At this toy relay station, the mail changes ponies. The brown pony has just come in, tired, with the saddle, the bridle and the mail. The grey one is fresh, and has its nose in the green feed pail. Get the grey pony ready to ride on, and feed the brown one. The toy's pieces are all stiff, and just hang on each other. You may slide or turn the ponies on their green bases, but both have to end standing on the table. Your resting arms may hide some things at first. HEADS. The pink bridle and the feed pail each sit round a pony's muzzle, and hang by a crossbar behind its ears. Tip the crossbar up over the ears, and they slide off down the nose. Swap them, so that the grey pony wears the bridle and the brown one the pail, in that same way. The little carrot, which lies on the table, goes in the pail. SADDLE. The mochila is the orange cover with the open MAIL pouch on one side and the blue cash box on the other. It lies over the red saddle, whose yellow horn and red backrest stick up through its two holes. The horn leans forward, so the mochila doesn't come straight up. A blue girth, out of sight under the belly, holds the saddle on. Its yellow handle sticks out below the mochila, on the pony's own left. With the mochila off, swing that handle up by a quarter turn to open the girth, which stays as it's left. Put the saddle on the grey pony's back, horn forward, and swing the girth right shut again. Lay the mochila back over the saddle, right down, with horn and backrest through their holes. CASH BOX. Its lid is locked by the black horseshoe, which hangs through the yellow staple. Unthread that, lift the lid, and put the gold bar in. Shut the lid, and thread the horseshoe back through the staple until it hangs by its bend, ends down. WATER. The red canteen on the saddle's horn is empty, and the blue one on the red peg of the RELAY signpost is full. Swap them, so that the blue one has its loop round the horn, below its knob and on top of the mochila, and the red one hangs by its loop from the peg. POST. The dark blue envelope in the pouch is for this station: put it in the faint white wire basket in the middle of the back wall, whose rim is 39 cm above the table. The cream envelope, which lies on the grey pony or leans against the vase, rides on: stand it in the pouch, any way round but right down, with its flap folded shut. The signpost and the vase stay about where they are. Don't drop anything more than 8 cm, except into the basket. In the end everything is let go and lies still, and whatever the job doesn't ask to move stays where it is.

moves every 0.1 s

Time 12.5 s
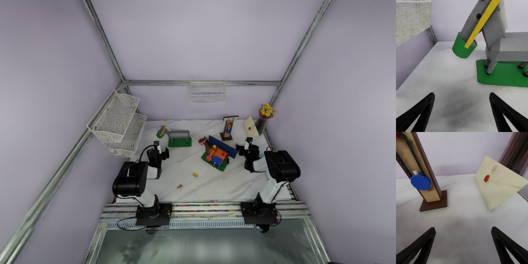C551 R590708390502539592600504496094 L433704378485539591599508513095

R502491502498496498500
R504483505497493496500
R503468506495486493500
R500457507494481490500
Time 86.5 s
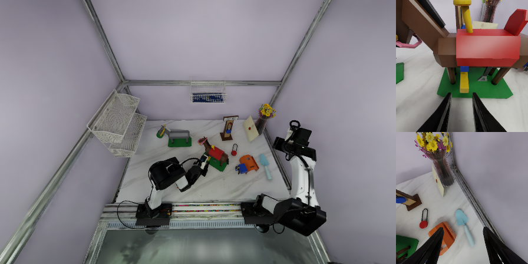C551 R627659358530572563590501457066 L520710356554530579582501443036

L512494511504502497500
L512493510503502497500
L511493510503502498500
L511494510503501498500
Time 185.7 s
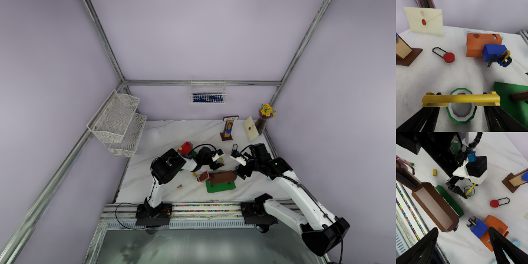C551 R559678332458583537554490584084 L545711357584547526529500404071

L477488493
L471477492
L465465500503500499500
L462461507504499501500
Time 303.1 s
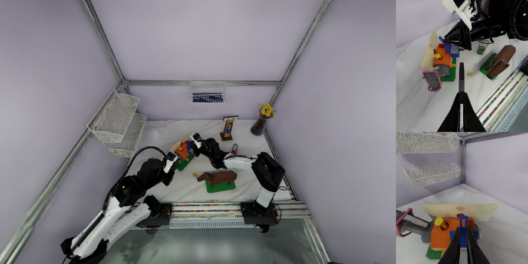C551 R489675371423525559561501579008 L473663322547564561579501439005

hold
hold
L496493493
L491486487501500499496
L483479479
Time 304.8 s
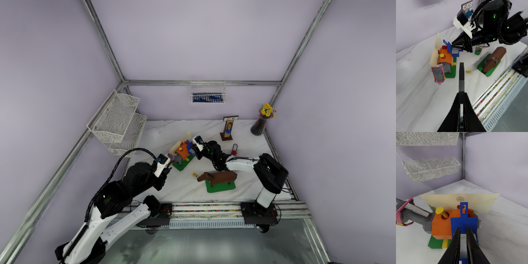C551 R493679366424529558561501579008 L467653315548562562579501438005

R526473479504491495500 L498507500497499502496
R516475482505486491500 L499505500
R507487485504482486500
R502495484503479482500
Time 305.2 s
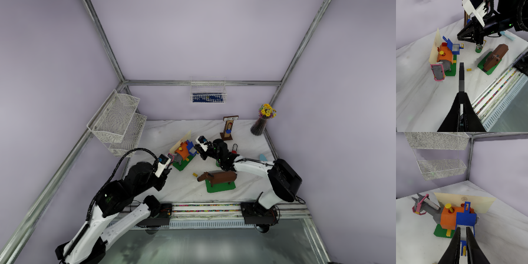C551 R497672362420532551552494585008 L467655315547564561579501439005

R499498483502478480540
R500499483502477480540
R501500482502477480538
R503503481501476479517
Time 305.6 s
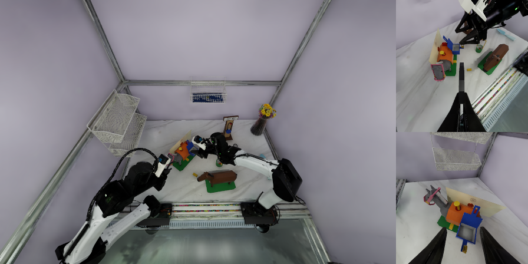C551 R495669358417543536531483593059 L467655315546564561579501439005

R502508479500476478509
R503512478499476478500
R505514476499476478500
R506514475499476478500
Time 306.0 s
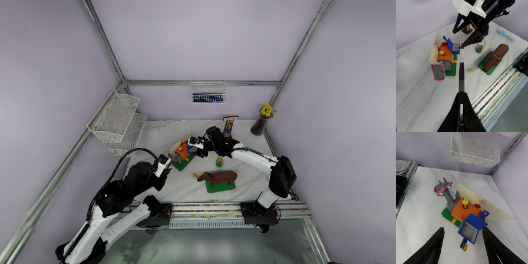C551 R493669355421557521508476597063 L467655315547564561579501439005

R507513475499475478500
R508513475499475478500
R509515473499475478500
R511517471498476478500
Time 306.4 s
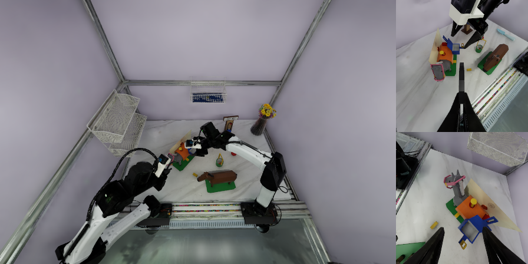C551 R492670353430571508483473595063 L467655315547564561579501439005

R513518471498476478500
R515519472499476478500
R517521474499476478500
R519522474499477477500
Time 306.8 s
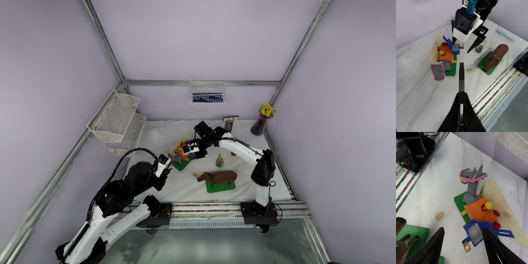C551 R492675348443582496459475588063 L467655315547564561579501439005

R520525475499477477500
R521527475500477477500
R523531476500477477500
R524533477500477477500
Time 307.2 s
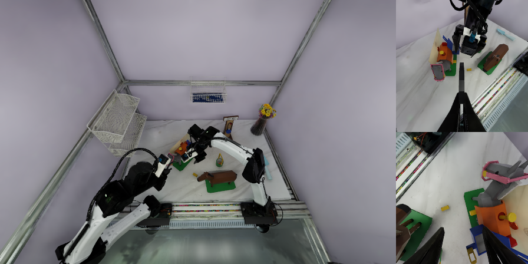C551 R493683344460591489437482576063 L467655315547564561579501439005

R525538478500478478500
R526541479500478478500
R524534482499482482500
R523535484498485484500
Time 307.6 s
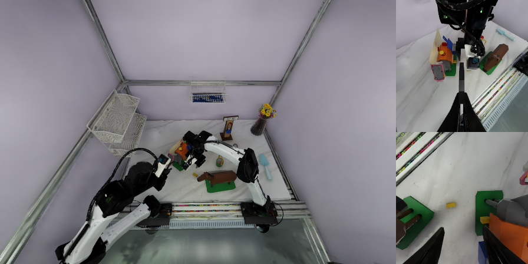C551 R495694341477596487422489562063 L467655315547564561579501439005

R522535486497488486500
R519533487497490488500
R515529489498492490500
R512520490498494492500
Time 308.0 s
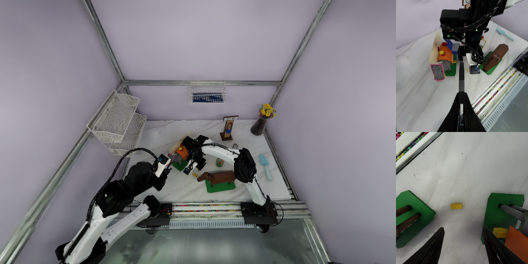C551 R497703339486598486417495555063 L467655315547564561579501439005

R511516491498496494500
R510514491497497495500
R510514491496498495500
R509513491496498496500
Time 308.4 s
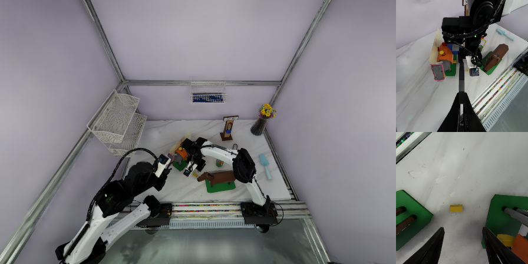C551 R497706339486598488416495554063 L467655315547564561579501439005

R509513490496498496500
R510514489496498495500
R509513489496499495500
R509510490496499495500
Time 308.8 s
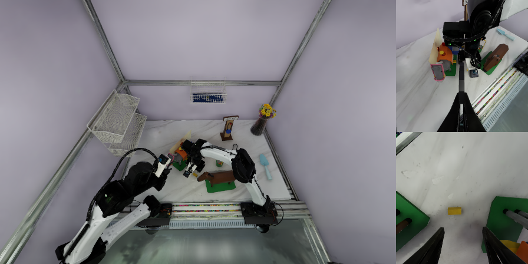C551 R496709339485598488416494553063 L467655315547564561579501439005

R511508491495499495500
R512507491495499495500
R513505490495499494500
R514505490495499494500
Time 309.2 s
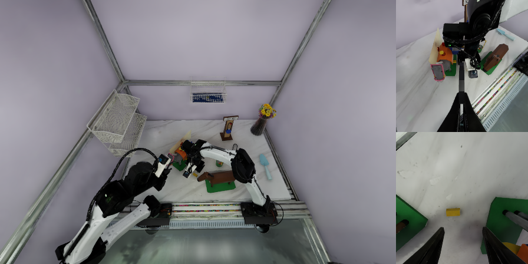C551 R495710339485598489416493553063 L467655315547564561579501439005

R514504490495499494500
R514504490495499494500
R512503491495500495500
R508502494496500496500
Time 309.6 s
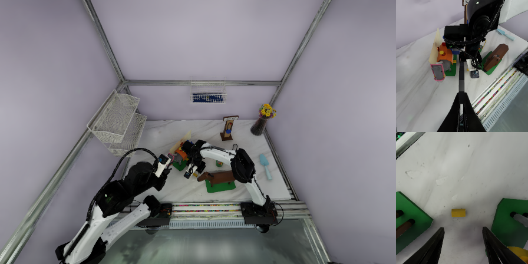C551 R498711337489598486415498553063 L467655315547564561579501439005

R505501496498500498500
R502500498
R499498500
R498497501
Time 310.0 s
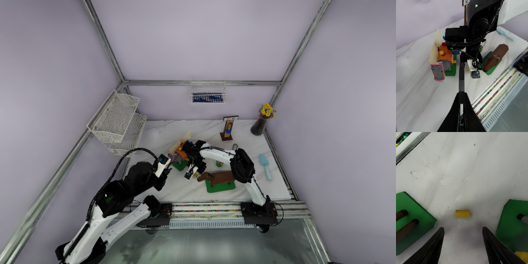C551 R499712336491598484415501553063 L467655315547564561579501439005

R498497501
R498497501
R498497501
R499497501
R499498501
R499498501
R499497501
R499498501
R499498501
R499498501
R499498501
R499498501
R499498501
R499501500
R499504499
R499506499
R498506498
